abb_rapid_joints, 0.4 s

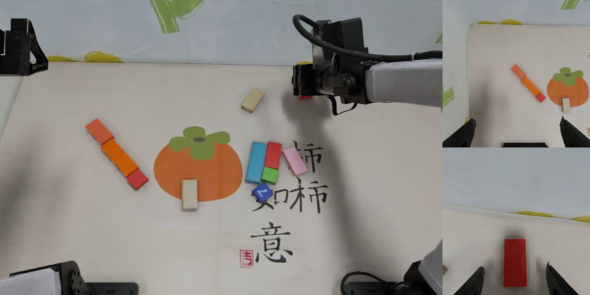R joints 16 111 63 -2 7 7, 467 -169 51, 65 6 -76, 10 -100 1, 66. L joints 12 78 98 -85 8 12, 275 319 310, 43 -3 -90, -2 -100 2, 92. Camera -3 45 619, 45 -1 -89, 0 -100 2
T_ROB_R: MoveAbsJ [15.8,111.2,62.9,-1.9,7.4,7.3], vmax, fine, tool0;
T_ROB_R: g_MoveTo 65.5;
T_ROB_L: MoveAbsJ [12.1,78.4,98.1,-85.4,7.5,11.8], vmax, fine, tool0;
T_ROB_L: g_MoveTo 91.8;

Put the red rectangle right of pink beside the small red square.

T_ROB_R: MoveAbsJ [15.6,110.5,61.6,-1.6,6.2,6.6], vmax, fine, tool0;
T_ROB_R: g_MoveTo 66.2;
